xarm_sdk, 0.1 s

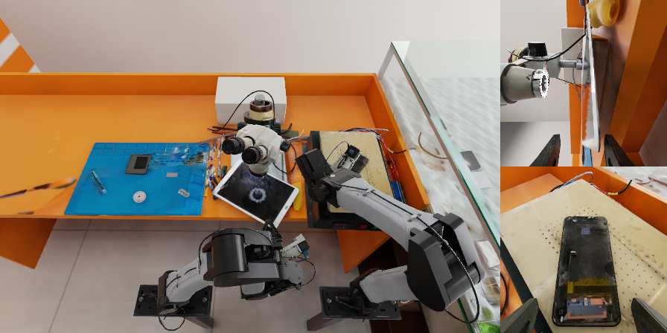R 325 -225 147, 61 -53 -59, -66 -75 -1, 88. L 210 -10 37, 100 6 -5, -5 -2 -100, 41. Camera -121 39 841, 57 1 -82, 1 -100 -1
right.set_servo_cartesian([325.1, -225.3, 146.8, -179.5, -54.1, -41.8])
right.set_gripper_position(815)
left.set_servo_cartesian([210.1, -9.8, 36.8, -92.8, -1.0, -86.7])
left.set_gripper_position(382)

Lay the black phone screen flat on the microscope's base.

right.set_servo_cartesian([323.7, -228.0, 132.8, -181.3, -54.1, -40.8])
right.set_gripper_position(821)
left.set_servo_cartesian([223.0, -5.1, 31.2, -93.0, 1.5, -84.2])
left.set_gripper_position(369)
